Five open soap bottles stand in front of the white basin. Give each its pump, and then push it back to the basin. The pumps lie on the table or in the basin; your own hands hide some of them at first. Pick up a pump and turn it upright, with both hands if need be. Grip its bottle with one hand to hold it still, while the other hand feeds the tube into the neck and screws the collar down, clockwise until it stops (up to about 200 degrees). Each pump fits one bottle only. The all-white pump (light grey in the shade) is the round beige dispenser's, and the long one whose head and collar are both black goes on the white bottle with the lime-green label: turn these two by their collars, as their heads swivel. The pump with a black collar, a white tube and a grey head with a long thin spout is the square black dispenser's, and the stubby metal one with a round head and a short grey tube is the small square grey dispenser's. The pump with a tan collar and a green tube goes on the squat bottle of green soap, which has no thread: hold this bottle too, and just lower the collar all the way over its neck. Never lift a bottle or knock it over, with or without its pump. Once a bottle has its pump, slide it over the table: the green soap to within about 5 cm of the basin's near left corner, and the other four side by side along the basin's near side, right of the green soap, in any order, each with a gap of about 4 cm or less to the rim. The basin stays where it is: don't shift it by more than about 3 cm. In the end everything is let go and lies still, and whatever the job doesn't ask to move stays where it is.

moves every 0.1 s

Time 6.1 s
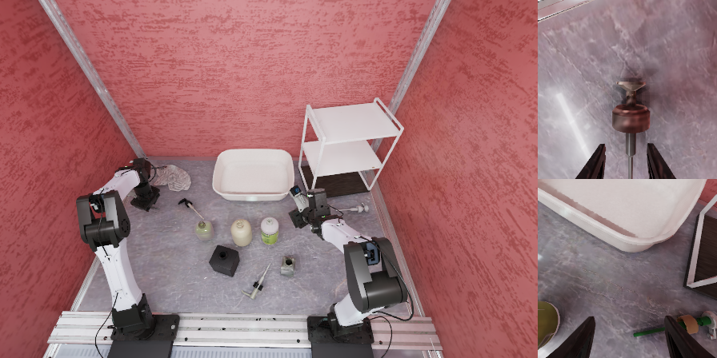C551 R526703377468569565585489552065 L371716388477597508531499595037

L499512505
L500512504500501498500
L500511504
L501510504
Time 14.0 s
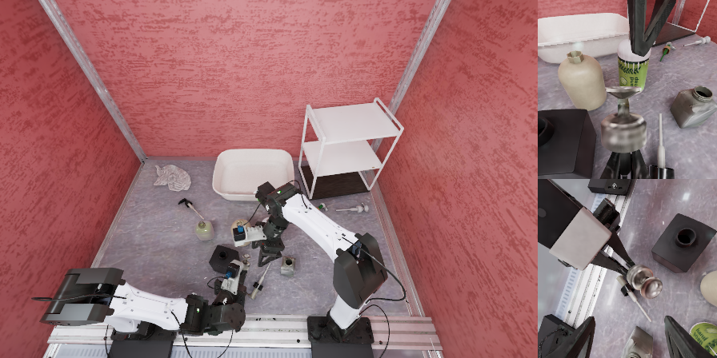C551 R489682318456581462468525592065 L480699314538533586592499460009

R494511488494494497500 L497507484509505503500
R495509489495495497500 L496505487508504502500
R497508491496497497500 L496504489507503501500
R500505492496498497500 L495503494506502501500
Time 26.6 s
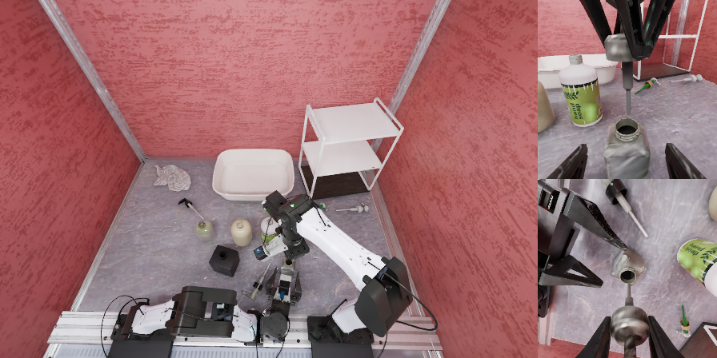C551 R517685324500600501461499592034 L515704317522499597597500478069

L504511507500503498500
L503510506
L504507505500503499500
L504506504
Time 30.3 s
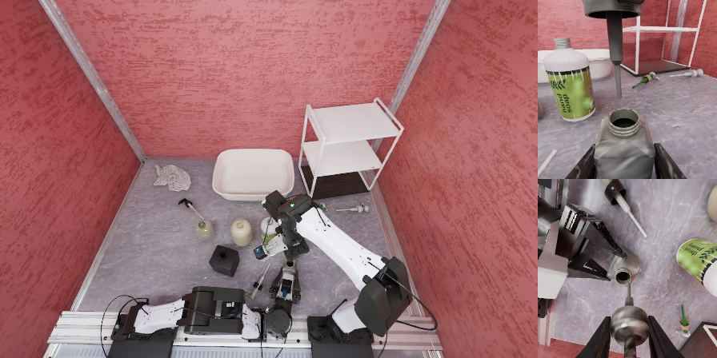C551 R516685324500600501462499592034 L518710319523499597597500477048

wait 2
R503502497500501502490
R506503494500501503490
R505507494500501503490
R504509494
R501510497
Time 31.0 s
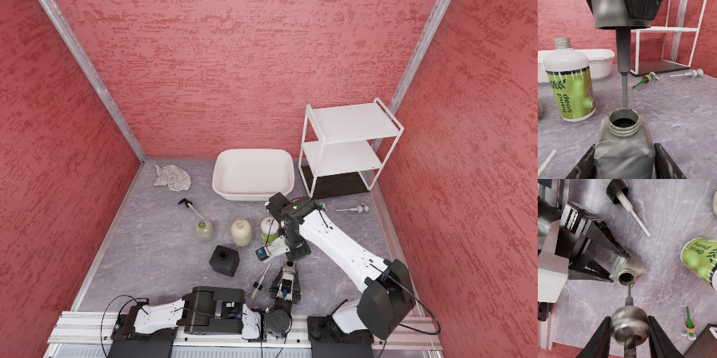C551 R518687323498600500463500593034 L518710319523499597597500477048

R500512498
R499513500502499502490
R498514502503499503490
R498520502503499502490
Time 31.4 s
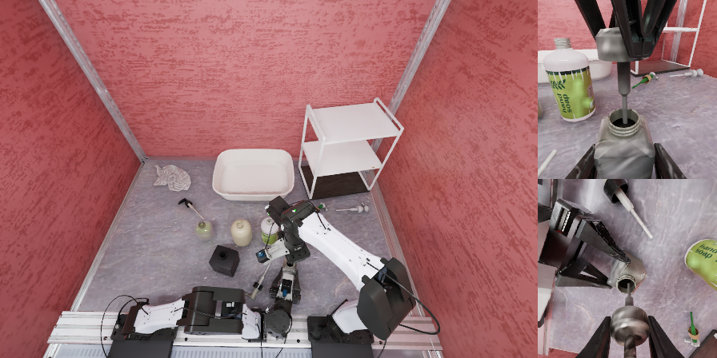C551 R518692323498600500463499593034 L518710319523499597597500477048

R498525502503500502490
R500528499502500501490
R500527499
R500522499502499500490
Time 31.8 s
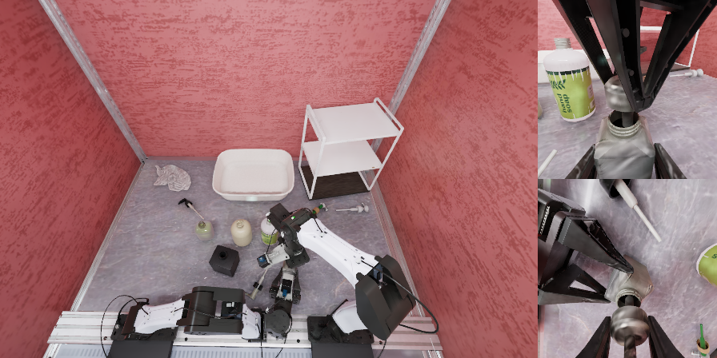C551 R518700322498600500464500593034 L518710319523499597597500477048

R499517500502497500490
R499514501502496500490
R500514500501491500490
R501514499500485499490
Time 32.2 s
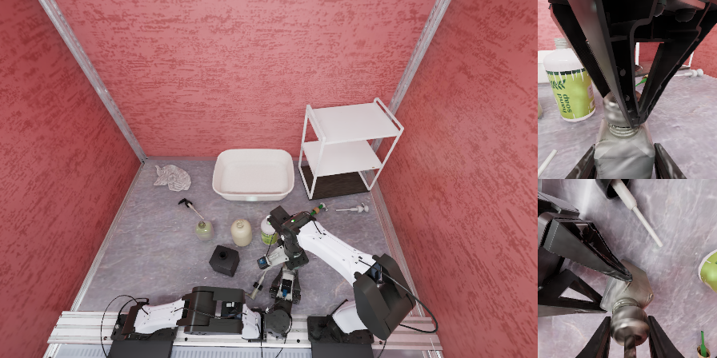C551 R518703323497600500462498593034 L518710319523499597597500477048

R502512498501487498490
R502513500502485498490
R503512502503483498490
R503513502502482498490
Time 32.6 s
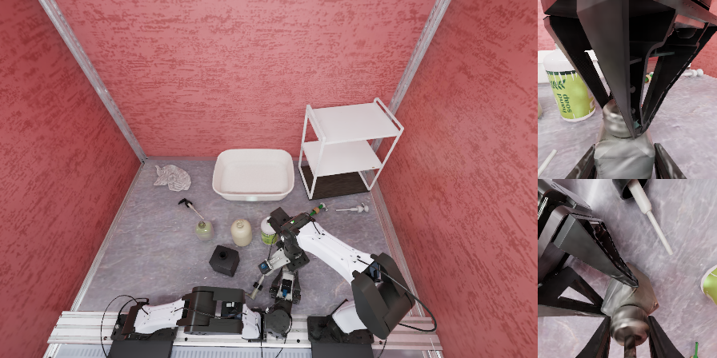C551 R517705322496600498452499588034 L518710319523499597597500477048

R504514501502482497490
R504516500502486497490
R504517500502490497490
R504517500501493497490
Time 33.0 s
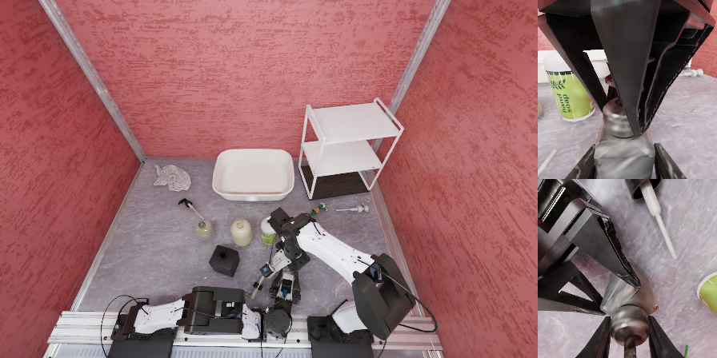C551 R518705321496600499443499582034 L518710319523499597597500477048

R504517500501494497490
R504517500501495497490
R504517500501495497490
R504517500501495497490
R504517500501495497490
R504517500501495497490
R504517500501496497490
R504517500501496497490
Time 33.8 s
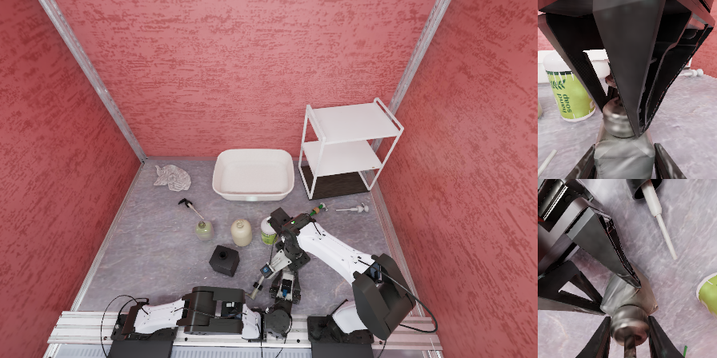C551 R518704321496600499442498582034 L518710319523499597597500477048

R504517500501496497490
R504517500501496497490
R504517500501496497490
R504517500501496497490
R503506499500498498490
R501494497499500500490
R500492498
R499489500
R498492500500513501490
R499495499500527501490
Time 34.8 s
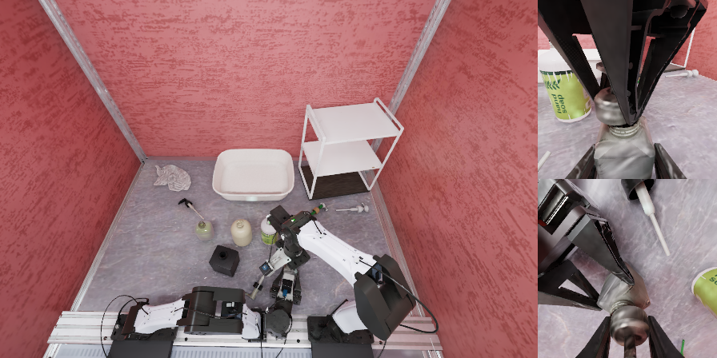C551 R517702322496600499444498583034 L519710319526499597597499474048

R500498497499524500490 L496500501
R500499497499516500490 L497500501
R500498497500508500490 L497500501
R500498497500504500490 L497500501
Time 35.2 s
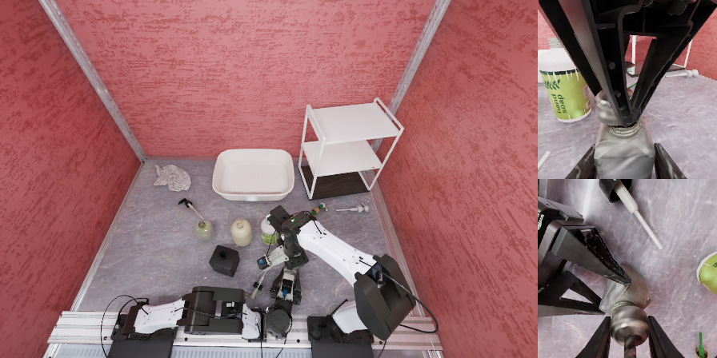C551 R517702322496600500461499592034 L519710319526499597597499474048

R500498497 L497500501
R501499497 L497500501
R501499498 L497500501
R501499498 L497500500
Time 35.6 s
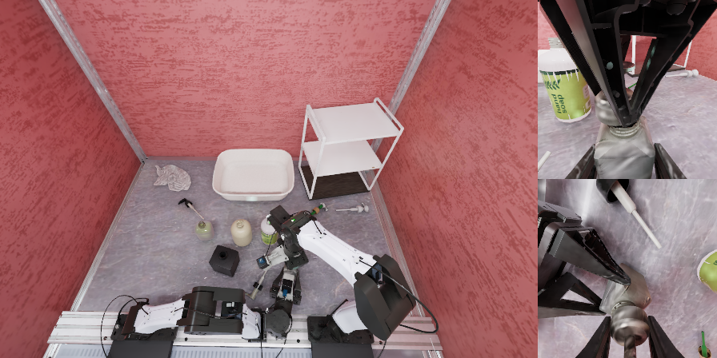C551 R517702322496600500463499593034 L519710319526499597597499474048

R501499498 L497500500
R501499498 L497500500
L497500500
L498500500
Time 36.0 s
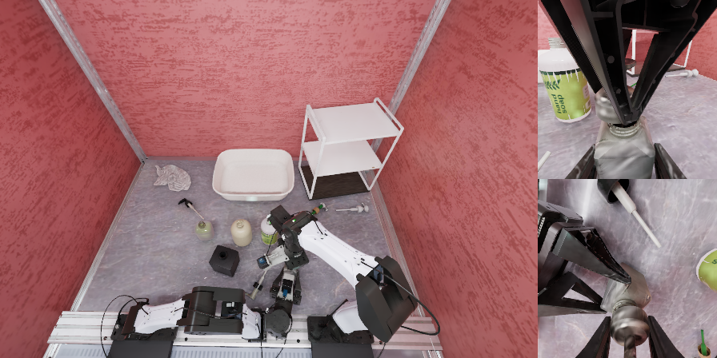C551 R517701322495600500463498593034 L519710319526499597597499474048

L498500500
L498500500
L498500500
L498500500
L498500500
L498500500
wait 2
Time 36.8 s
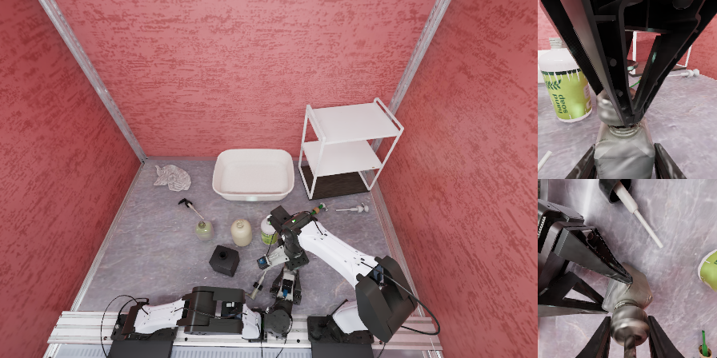C551 R517702322496600500463499593034 L519710319525499597597499475048

hold
R502501505502499503490
R504503509505499505490
R505505508506499508490
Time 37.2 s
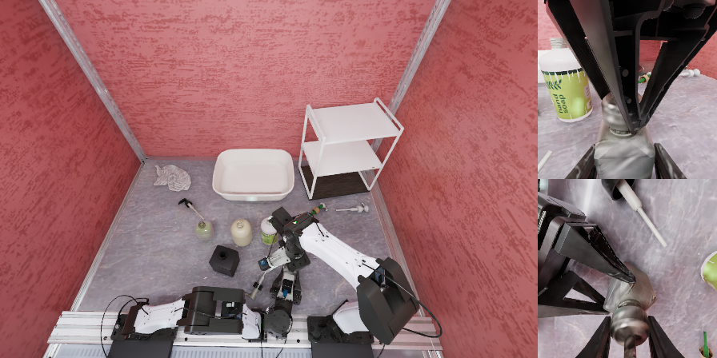C551 R519703321494600501463497593034 L519710319525499597597499475048

R504506508507499509490
R501506506505495507490
R500509506504493503490
R501509506502491499490
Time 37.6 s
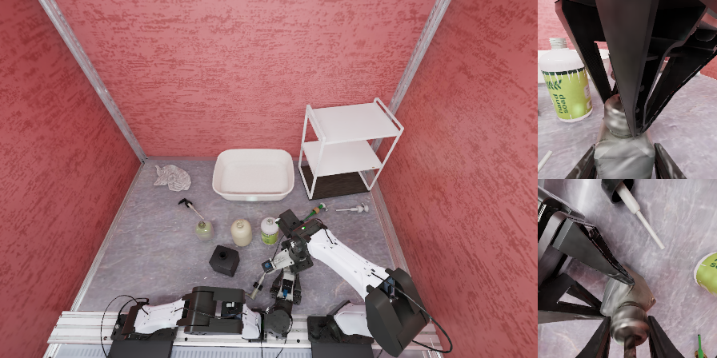C551 R518704321486599505459490591034 L519710319525499597597500475048

R502508506501491497490
R502507506500490493490
R501507507499489490490
R500508508498488489490
